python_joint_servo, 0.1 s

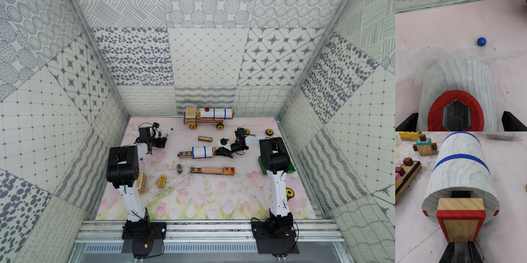R joints 10 135 88 -30 -64 -77, 420 -73 18, -6 90 -42, 100 7 0, 13. L joints 5 114 65 8 14 13, 514 303 45, 73 -20 -65, -26 -97 1, 86. Camera -112 59 894, 63 -1 -78, -1 -100 0
right.servo_j([0.174, 2.363, 1.544, -0.532, -1.122, -1.341])
right.gripper.move(0.013)
left.servo_j([0.083, 1.996, 1.133, 0.143, 0.249, 0.230])
left.gripper.move(0.086)

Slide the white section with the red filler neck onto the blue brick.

right.gripper.move(0.012)
left.servo_j([0.082, 2.033, 1.158, 0.174, 0.248, 0.227])
left.gripper.move(0.087)
